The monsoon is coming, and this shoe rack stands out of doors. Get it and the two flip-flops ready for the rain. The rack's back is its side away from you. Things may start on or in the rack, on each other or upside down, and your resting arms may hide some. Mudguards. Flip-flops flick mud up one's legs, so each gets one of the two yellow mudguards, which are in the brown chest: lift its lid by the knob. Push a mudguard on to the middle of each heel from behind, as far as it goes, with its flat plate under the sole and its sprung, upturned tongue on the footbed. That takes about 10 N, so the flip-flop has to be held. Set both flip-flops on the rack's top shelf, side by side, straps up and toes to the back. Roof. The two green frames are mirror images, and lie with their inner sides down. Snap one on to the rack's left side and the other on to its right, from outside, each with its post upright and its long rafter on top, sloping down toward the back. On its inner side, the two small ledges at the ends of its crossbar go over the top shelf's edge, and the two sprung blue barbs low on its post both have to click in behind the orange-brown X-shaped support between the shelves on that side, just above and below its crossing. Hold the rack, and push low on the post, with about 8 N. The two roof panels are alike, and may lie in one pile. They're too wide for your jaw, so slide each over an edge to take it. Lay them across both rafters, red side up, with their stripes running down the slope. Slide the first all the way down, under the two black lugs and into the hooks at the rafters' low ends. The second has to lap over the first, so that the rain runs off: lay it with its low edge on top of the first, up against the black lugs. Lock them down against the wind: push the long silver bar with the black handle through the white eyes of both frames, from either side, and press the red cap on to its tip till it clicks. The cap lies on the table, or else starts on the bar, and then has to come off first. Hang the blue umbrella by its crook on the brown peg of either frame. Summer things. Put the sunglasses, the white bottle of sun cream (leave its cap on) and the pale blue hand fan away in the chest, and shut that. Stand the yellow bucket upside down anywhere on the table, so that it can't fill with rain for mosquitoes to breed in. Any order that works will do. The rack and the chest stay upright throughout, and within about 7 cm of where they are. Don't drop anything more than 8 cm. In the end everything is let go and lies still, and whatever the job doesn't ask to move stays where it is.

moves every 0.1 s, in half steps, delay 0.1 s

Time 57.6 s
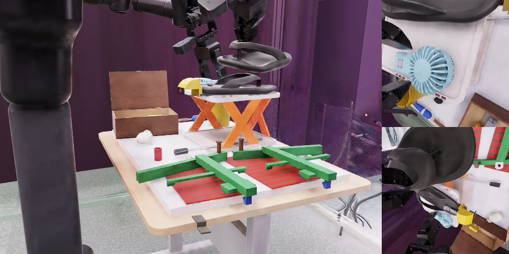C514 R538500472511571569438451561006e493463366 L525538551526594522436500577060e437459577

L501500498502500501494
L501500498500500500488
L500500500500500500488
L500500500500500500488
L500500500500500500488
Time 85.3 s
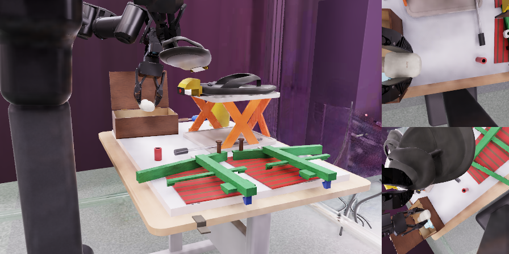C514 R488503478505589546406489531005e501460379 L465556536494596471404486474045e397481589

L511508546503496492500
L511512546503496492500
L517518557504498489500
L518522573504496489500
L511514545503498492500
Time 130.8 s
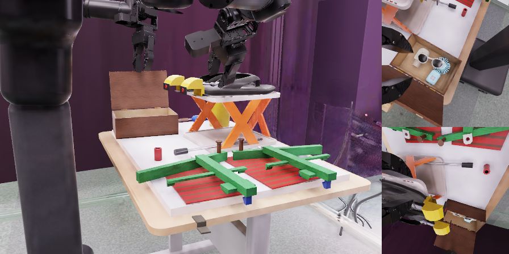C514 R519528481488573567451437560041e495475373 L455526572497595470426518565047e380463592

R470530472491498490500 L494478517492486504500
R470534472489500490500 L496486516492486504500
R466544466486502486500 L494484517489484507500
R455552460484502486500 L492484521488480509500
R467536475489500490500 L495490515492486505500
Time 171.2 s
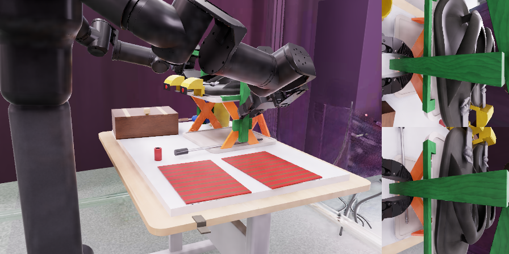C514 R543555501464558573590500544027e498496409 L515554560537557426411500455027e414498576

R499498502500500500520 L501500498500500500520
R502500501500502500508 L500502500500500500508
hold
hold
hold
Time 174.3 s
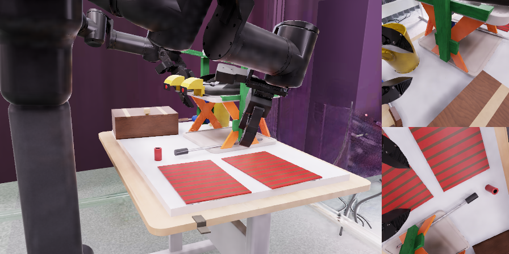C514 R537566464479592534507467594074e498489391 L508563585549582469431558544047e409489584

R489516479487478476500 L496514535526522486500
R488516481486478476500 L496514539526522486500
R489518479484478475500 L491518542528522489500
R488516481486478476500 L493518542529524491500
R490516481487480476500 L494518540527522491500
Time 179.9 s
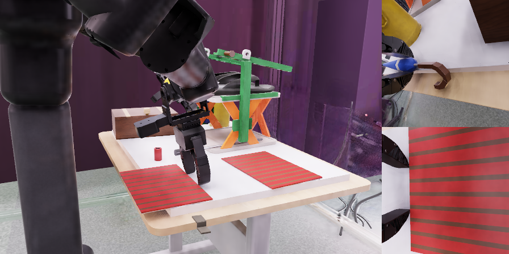C514 R507587443517598507462500592076e482491366 L510582606556581486471536588027e416489581

R497502497
hold
hold
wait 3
R504480501 L499470497
R509460503 L497440497
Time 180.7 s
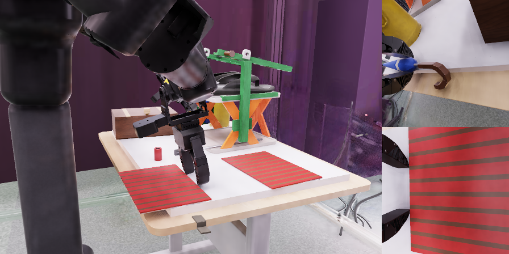C514 R506586443516599506462501592076e482490365 L510580604556581484471537588027e414488582

R504454518508500501500 L481432495
R491458531512504502500 L455448494
R482464532514506503500 L448460485
R472476543518508504460 L450462480497494508490
R462486552521510506460 L450462480493490514490
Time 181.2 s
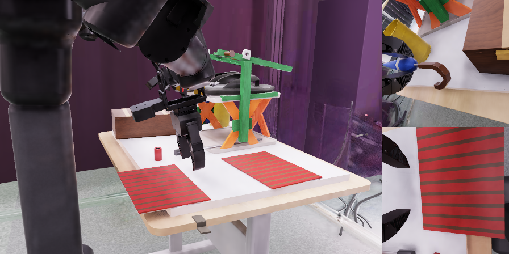C514 R503577449514598515466491594069e481488363 L505563597557581483469540587027e403483588

R460490551521508506460 L455466484493490514490
R458488544525512503472 L464466487489486517490
R453484540532516501485 L468468488485480524490
R446488521532516499493 L477466494482478525490
R449490505530516494500 L481468495482478525490
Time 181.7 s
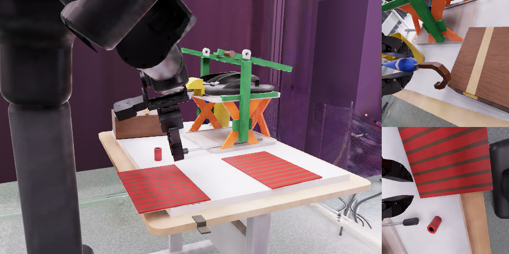C514 R492574460516591538478466591024e475487358 L498552589545586476451546574027e401480589

R448492485529516491500 L482472498481478527490
R448492473529516491500 L482476498480478527490
R452494461527518491500 L484478498481478527490
R454494456527518491500 L482480498481478527490
R453498453526516493500 L484482496481478527490
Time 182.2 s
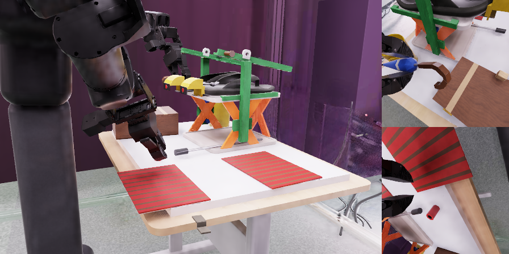C514 R482571454533575558487443581024e465480348 L496542583531588464429546553027e407479588

R456500452528516493500 L482484498481478529490
R458502453529514496500 L485482495481478527490
R456506452529514496500 L484482496481478527490
R459506455529512496500 L483482494481480527490
R456510458532510501500 L485482495481480527490
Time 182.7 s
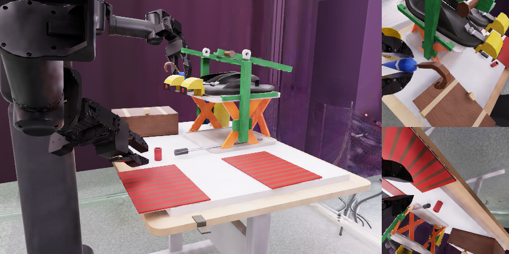C514 R471570444546553572492422562024e457480345 L495534579519585451411537528027e409478588

R464510459532510501500 L486480491481480527490
R464508464532510501500 L488480491481480527490
R466508466533508502500 L488480493481480527490
R466508466533508502500 L488480493479478528490
R470512466533506502500e464528504 L490482492480478527490
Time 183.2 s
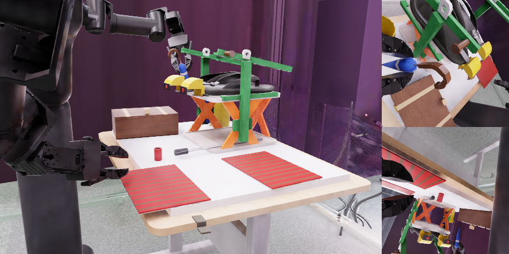C514 R462571434552529581498406535024e450486345 L494526574511576436402519505027e409477588

R472514466533504502500 L492482493481480527490
R481520459532504501500 L493482491481480527490
R484522458533502502500 L497482490481478527490
R506528455525494501500 L499488491482480525490
R525534460515488499500 L501492496486484520490
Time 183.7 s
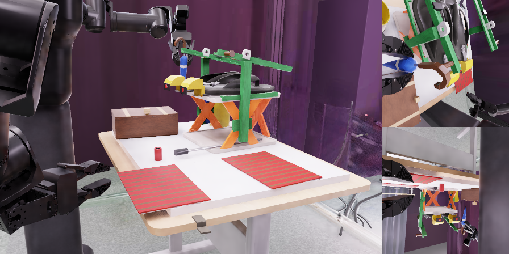C514 R454575424551505586502400504024e444494347 L496519570510564424401496484027e409476588

R536528466510488497500 L503498497490488516490
R522518480507492498500 L500502500496492511490
R522512491501494496500 L505510504499494508490e509488499
R524508498501494498500 L512514502500496506490e516490497
R524506498501494498500 L511516506502496507490
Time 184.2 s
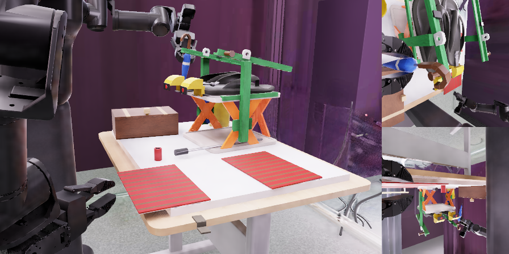C514 R460580419544500590502400500024e446497350 L499518567510560420403487478027e411475588

R522506497499494497500e498500499 L509514505500496506490
R518506498e496500499 L505514508501496504490
R518504496501498498500 L504514508501496504490
R515504499501496498500 L504512508501496504490
R517502500501496498500 L506512507501496504490
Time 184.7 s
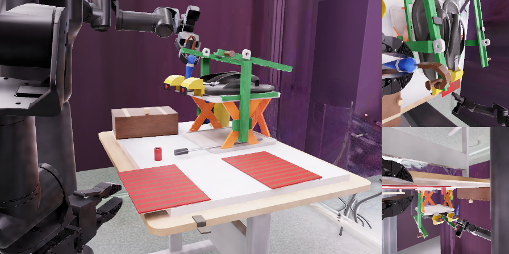C514 R463582418539501592501400500024e447497350 L503519566511559420404485476027e415475587

R513502500501496498500 L504512508502496505490
R511500500 L497512509
R506500500 L494510511
R504498501 L492512510
R504498501 L492512510
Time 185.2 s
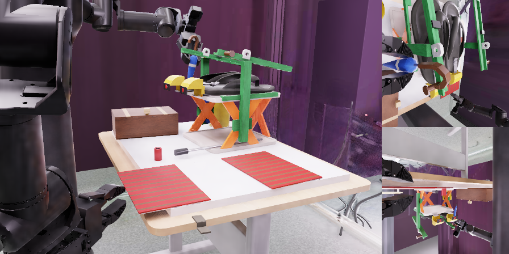C514 R465583418538501593500400501024e448498350 L504519566511559420405484475027e416475586

R504498501 L491512512
R503498503 L491512512
R503498503 L492512510
R503496503 L490510509
R506496502 L490510509
R506498502 L491512512
R504498501 L491512512
R504498501 L491510512
R504498501 L490510509
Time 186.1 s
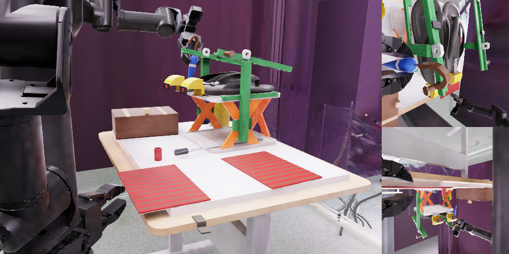C514 R464582418538500593500400500024e448498350 L504519566511559420405484475027e416475586

R504498501 L490510509
R504498501 L490512511
R504498501 L491512512
R504498501 L491512512
L491512512
L491512512
L491512512
L493508508
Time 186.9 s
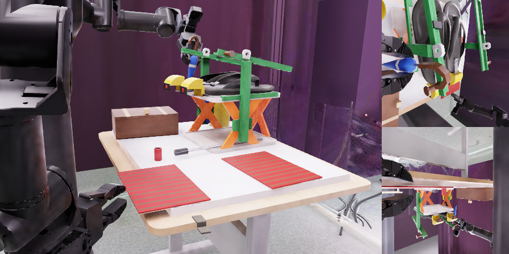C514 R465582419538500593500400500024e448498350 L504519566512559420405484474027e416475586

L491506507
L492506505
R504500508 L482510491
R507500515 L473514475501498503490
R508500520 L466516471499498502490
R507500522 L465516472
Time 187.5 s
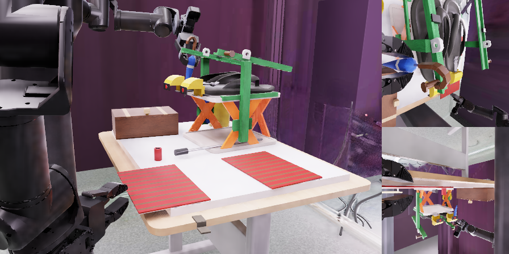C514 R466582421538500593500400500024e448498351 L501520562513559420405484473027e411475588

R506500524 L473522481496500501490
R508500524 L480528484492500499490
R507500522 L488534493492500499490
R506500519 L492530497494500498490
R503500516 L496526501496498499490
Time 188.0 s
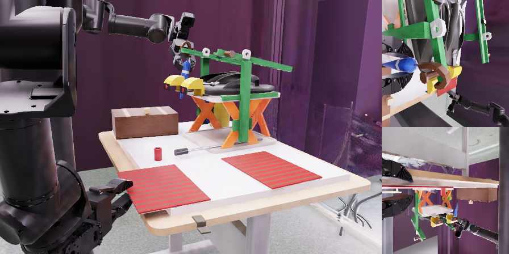C514 R468582426538500593500400500024e449499351 L498525557514554417404485475027e407477588

R503500510 L495516502
R502500507 L495514502497500501490
R502502507 L497514501496500499490
R501500509 L496520501
R503500510e489502500 L497520503496500501490
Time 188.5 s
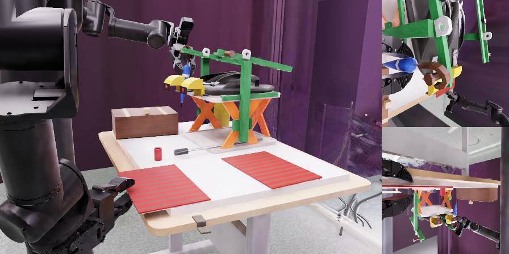C514 R468582428538500593500400500024e449499352 L498528556515551415404486475027e407480588

R505500510e489504500 L497518503
R506502507 L494514504
R505502504500502500476 L494510504500498500517
R505502504500502500477 L493510506499498502517
R504500501500500500485 L493510506501500503515
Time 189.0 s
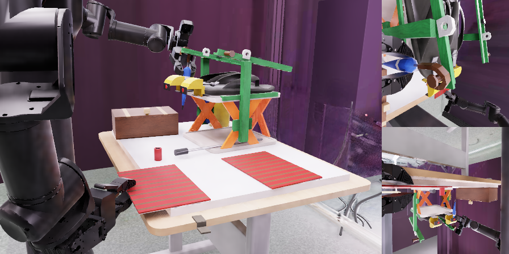C514 R469582429538500593500400500004e448499352 L498530555516548414404486475037e408481587

R501500503 L493508506501500503507
L494506504
L493506506
L493506506
L493506506
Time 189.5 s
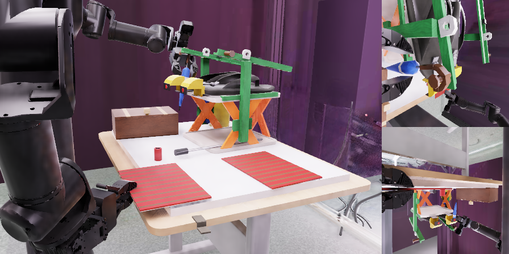C514 R469582429538500593500400500005e448499352 L498530556515548414404486475043e408481587

L493506506
L493506506
L496506505
L497504503
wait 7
R500470500 L496490518
R500440500 L493480536
